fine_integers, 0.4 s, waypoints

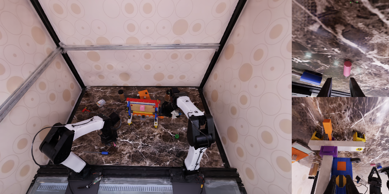R 363 -157 123, 9 53 -84, -99 11 -4, 14. L 177 173 37, -20 -6 -98, 40 -91 -3, 31. Camera -121 -72 885, 64 2 -77, 2 -100 -1
36312,-15709,12254,-17760,19664,4821,1436,17694,17252,3695,30430,6471,-3299,3071

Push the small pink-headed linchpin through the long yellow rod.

36297,-15686,12294,-17719,19726,4742,1242,18573,16538,2511,30279,6289,-2218,2984
